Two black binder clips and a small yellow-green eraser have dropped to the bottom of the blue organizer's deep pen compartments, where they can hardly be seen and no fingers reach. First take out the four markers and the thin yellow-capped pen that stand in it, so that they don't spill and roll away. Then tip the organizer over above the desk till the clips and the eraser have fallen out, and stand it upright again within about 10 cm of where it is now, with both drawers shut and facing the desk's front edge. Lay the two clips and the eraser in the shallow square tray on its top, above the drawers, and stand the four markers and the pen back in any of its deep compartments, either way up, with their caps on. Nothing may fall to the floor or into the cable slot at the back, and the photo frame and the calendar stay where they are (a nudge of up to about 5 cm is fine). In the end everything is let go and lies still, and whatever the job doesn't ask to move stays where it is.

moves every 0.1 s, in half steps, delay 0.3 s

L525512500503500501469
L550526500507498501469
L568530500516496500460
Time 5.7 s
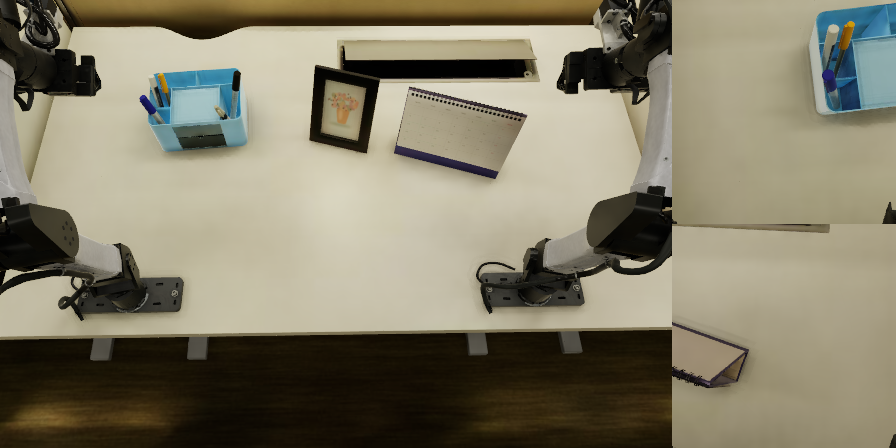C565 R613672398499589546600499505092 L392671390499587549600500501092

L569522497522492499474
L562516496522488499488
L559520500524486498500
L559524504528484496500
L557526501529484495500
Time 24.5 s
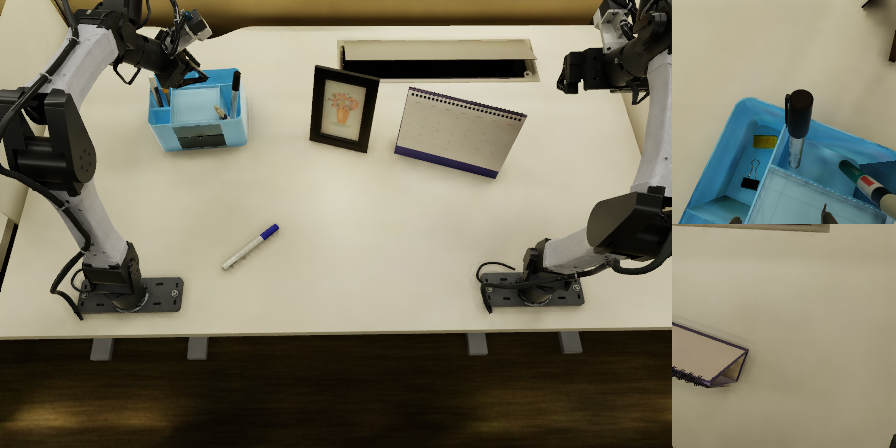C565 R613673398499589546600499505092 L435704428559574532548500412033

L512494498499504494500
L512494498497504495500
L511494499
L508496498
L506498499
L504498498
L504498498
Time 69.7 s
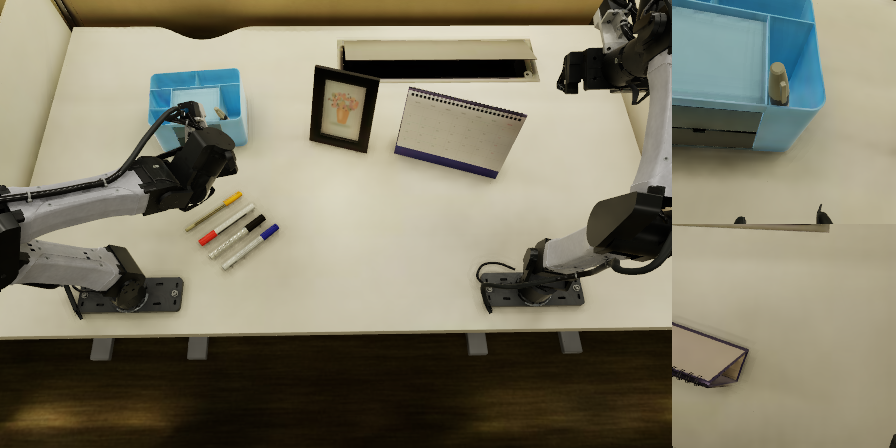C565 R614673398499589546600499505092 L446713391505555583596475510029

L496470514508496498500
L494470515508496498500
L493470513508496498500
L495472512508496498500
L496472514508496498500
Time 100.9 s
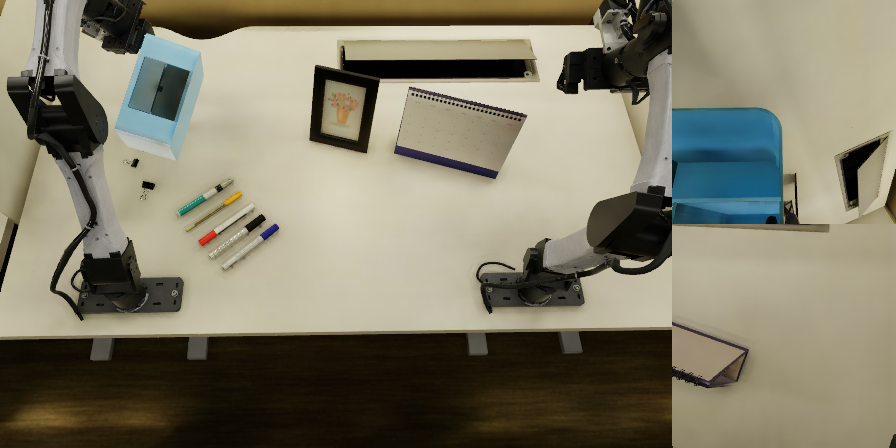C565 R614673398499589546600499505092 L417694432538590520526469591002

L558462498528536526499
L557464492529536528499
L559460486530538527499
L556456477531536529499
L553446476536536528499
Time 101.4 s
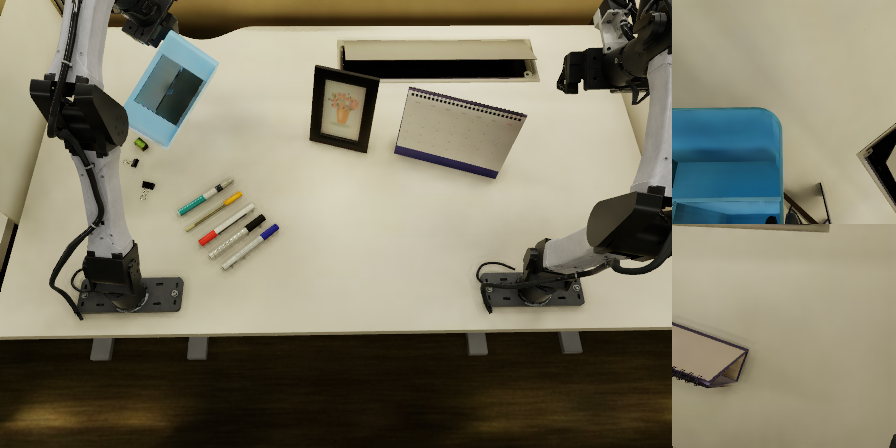C565 R614673398499589546600499505092 L427691435525593526552464578002

L549446473538536527499
L545452473539536529499
L542462473537536530499
L542468473538534532499
L541472475538534532499
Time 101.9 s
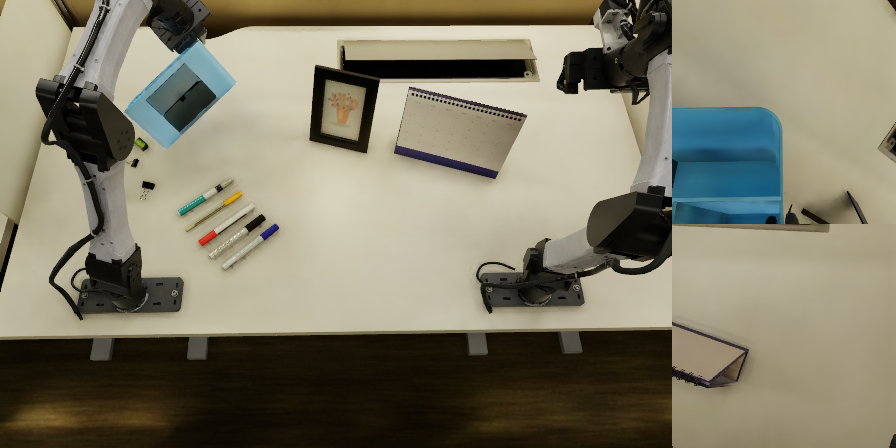C565 R614673398499589546600499505092 L439691434515591538574464557002

L539472476539532534499
L535476476539530534499
L533482477541530534499
L531490481542528536499
L530494484542528536499
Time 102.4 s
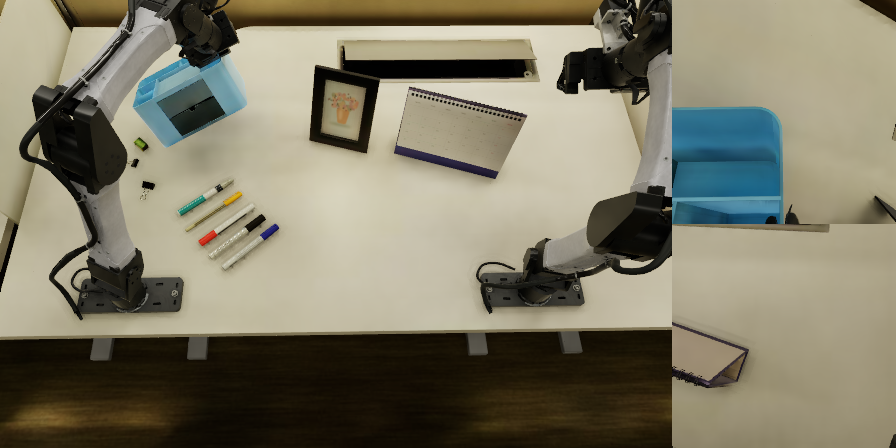C565 R614673398499589546600499505092 L449695432509584553590470532002

L527498490537522535499
L520496496532518530499
L513486500529514525499
L509474500524510519499
L506470503518508516499
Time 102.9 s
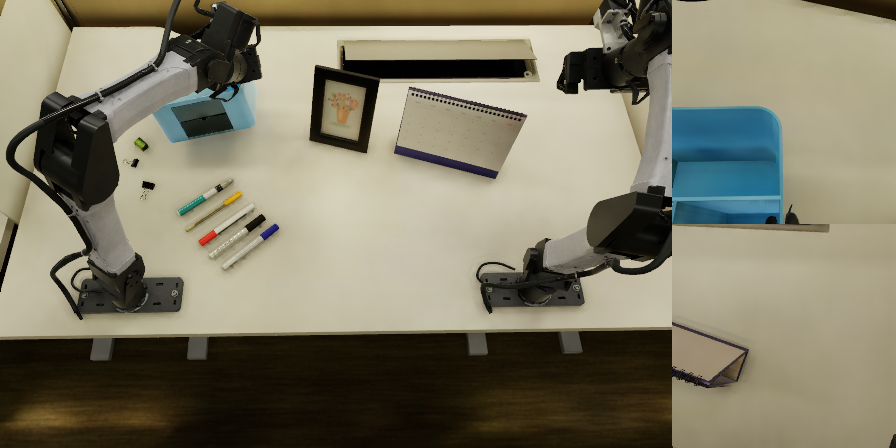C565 R614673398499589546600499505092 L457704430506572569598482511002

L509468509515506510499
L511472512513504507499
L513480511510504506499
L514488513508504507499
L517492514507504505499
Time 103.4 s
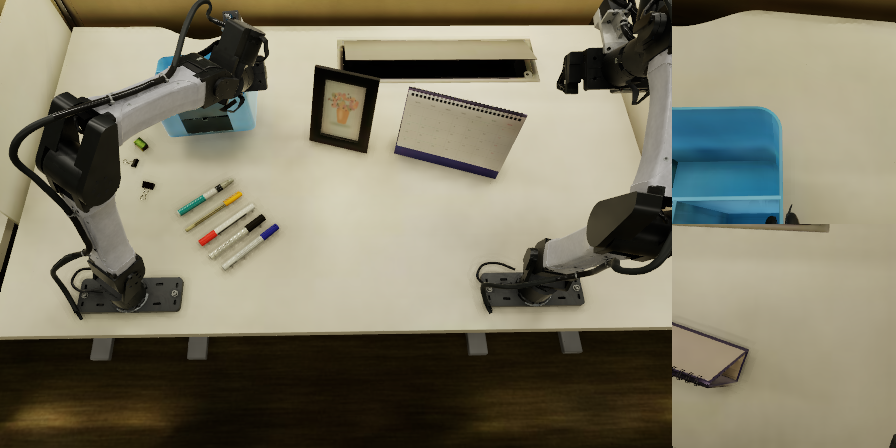C565 R614673398499589546600499505092 L459707432503566575599489505002

L517494514507504505499
L516486512507504505499
L512482509507504505499
L511478508507504505499
L511474508507504505499
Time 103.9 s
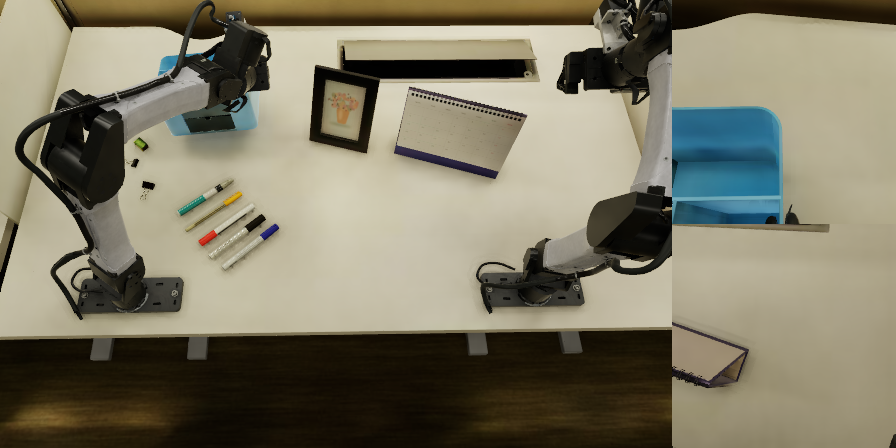C565 R614673398499589546600499505092 L460709433503566575599489505002

L511474508509504504499
L511474508509504504499
L510474506509502504499
L510476506507502505499
L510476506507502505499
L512476505507504505499
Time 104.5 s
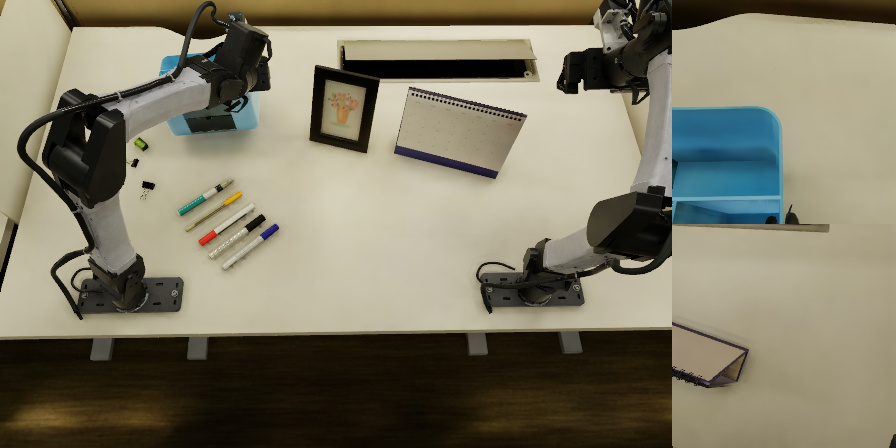C565 R614673398499589546600499505092 L460709434503565576599489505002

L512476505506504503499
L512476505506504503499
L512474505506504503499
L512476505506504503499
L512488501506504506499
L512504496505504509499
L512520493509504513499
L514536492511506517499
L513544491510506519499
L510544493509504520499
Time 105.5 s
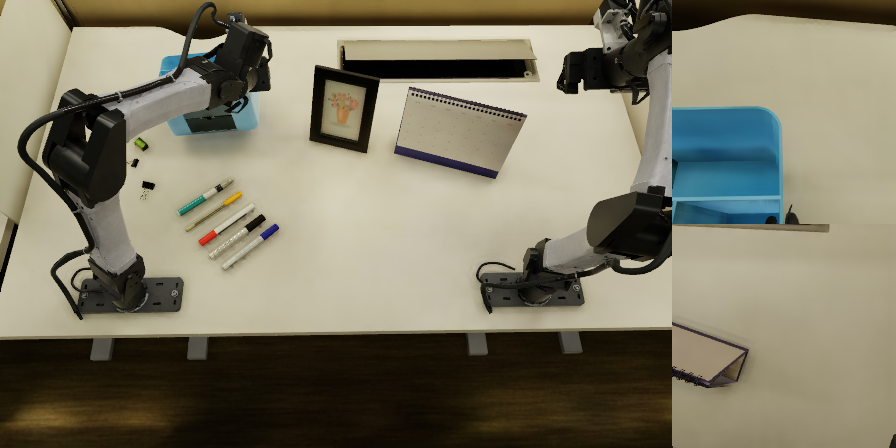C565 R614673398499589546600499505092 L460710434503564576599490505002

L508536493509504520499
L507530496510504519499
L507518496510504518499
L507514496508504514499
L507506496504504512499
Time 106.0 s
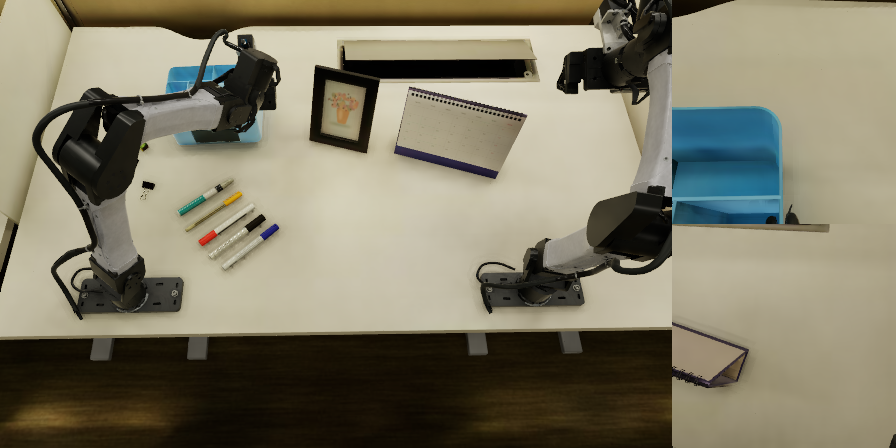C565 R614673398499589546600499505092 L461721432501561579600495503002

L507502496503502510499
L509502495500502509529
L507502496500504509529
L510502497501504506517
L513504495500504504500
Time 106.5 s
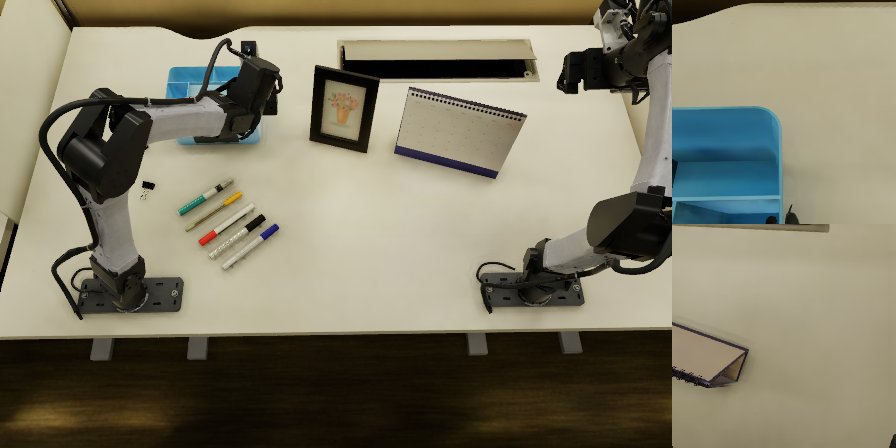C565 R614673398499589546600499505092 L461723433498558582600499503008

L513504495
L515504494
L515484485500506500500
L514464479502504499500
L509438454
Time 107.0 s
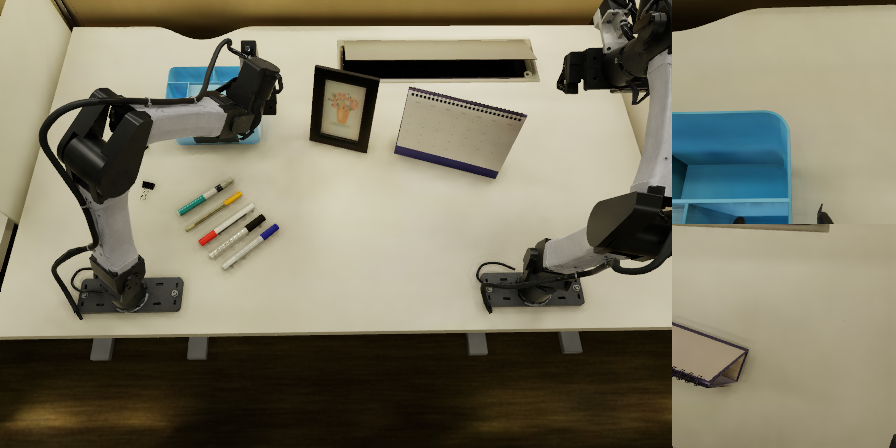C565 R614673398499589546600499505092 L460722433496557582600501504030

L506406435503504494500
L484404433501502490505
L461422441498500488505
L445454445490500490500
L463478461491502491500
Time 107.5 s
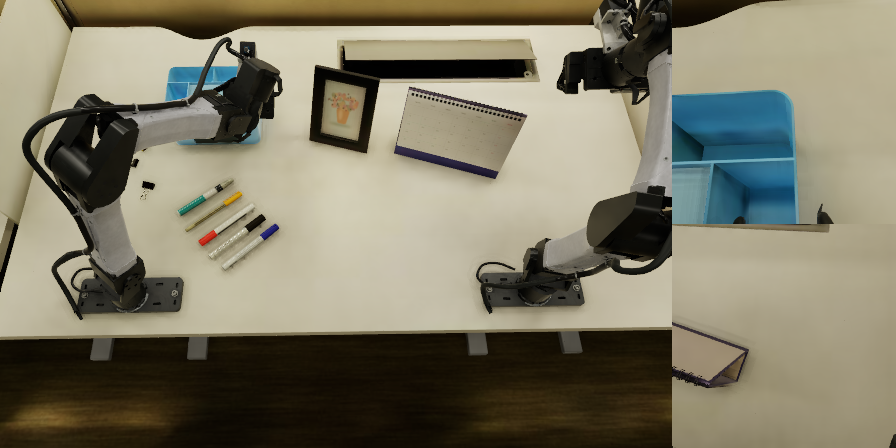C565 R614673398499589546600499505092 L459716426496559581600504502031

L462480464490502490505
L456482456486504491505
L440476448484504491500
L461472462490504490500
L463478461489506492500
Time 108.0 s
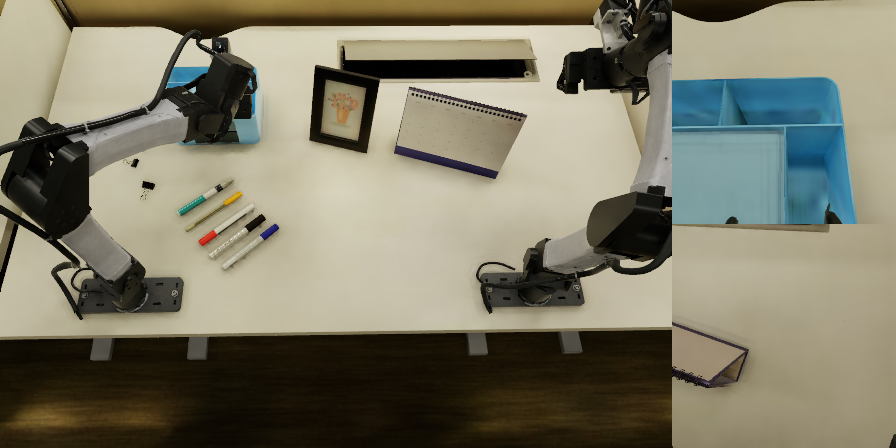C565 R614673398499589546600499505092 L449708417495563578600502504038

L457488455485506494500
L442490447481506494500
L463484461489508492500
L465488460489508492506
L458498452485510494506
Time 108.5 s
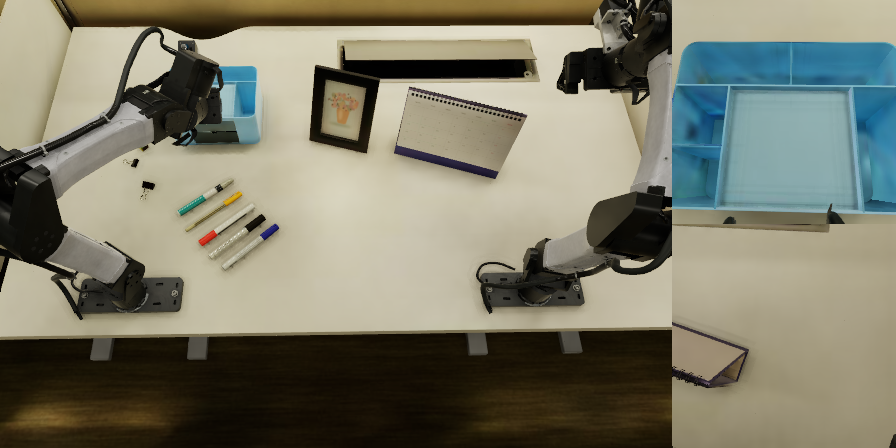C565 R614673398499589546600499505092 L435705409494570571600501507039

L443500445481508494500
L465494460487510493500
L469496460487510493500
L463506452485510492500
L448506446483508493500
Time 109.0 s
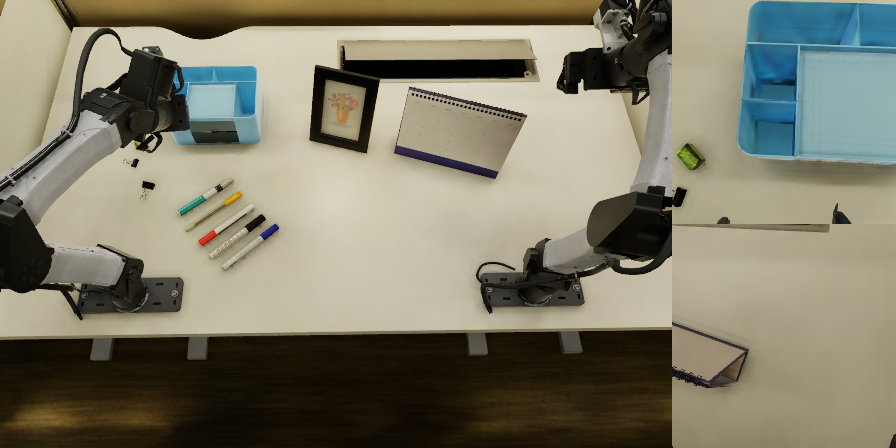C565 R614673398499589546600499505092 L422703401494576564600500510044

L469500460489510492500
L472502461487512493500
L464510454485512492500
L455510450485512492500
L475504461490514494500
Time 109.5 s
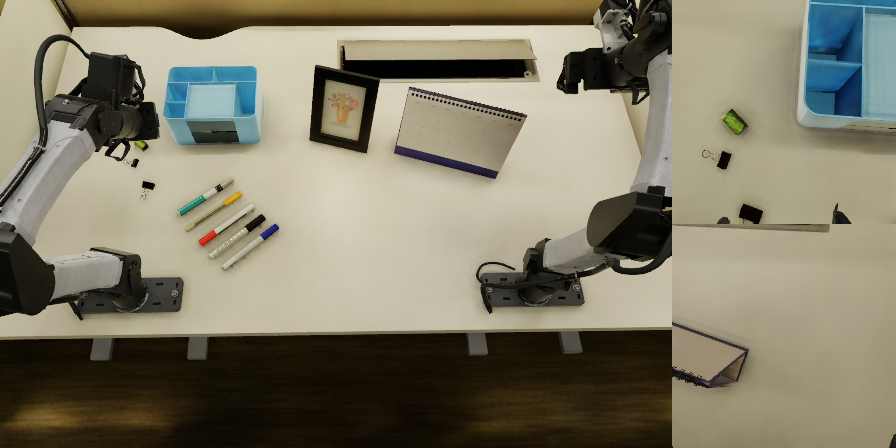C565 R614673398499589546600499505092 L410703394494582557599499512044

L487504468492516493500
L489504472492514493500
L487504471492512493500
L494500476494512494500
L498498480496512493500
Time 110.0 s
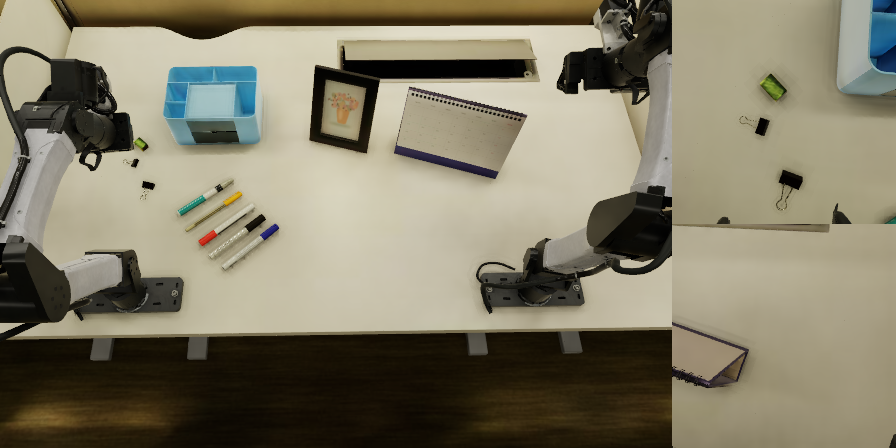C565 R614673398499589546600499505092 L399705386494587549599499513044

L504496486498512492500
L513482486501506486500
L520470487505500479500
L521466493508500482500
L518464504511502487500
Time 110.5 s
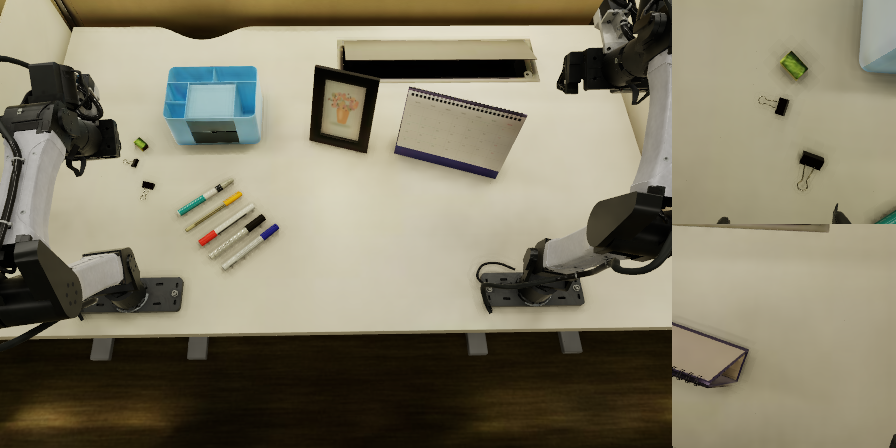C565 R614673398499589546600499505092 L394707382495589545599499512044

L517466507510502490500
L515468508510502493500
L515470506510502493500
L513470507510502493500
L513470507508502493500
